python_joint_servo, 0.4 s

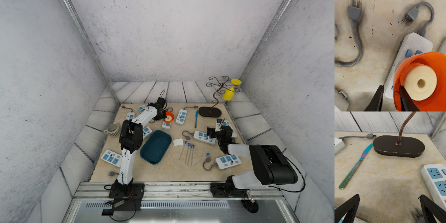R joints 0 90 26 35 4 -1, 396 -315 77, 88 -6 -48, -5 -100 5, 96. L joints -22 129 111 -50 -1 -34, 492 110 84, 36 -12 -92, 17 -97 19, 24. Camera -55 60 801, 66 0 -75, -1 -100 0
right.servo_j([0.008, 1.569, 0.456, 0.608, 0.069, -0.020])
right.gripper.move(0.096)
left.servo_j([-0.386, 2.252, 1.938, -0.868, -0.021, -0.598])
left.gripper.move(0.024)

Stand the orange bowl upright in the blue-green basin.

left.servo_j([-0.385, 2.252, 1.915, -0.830, -0.021, -0.597])
left.gripper.move(0.000)
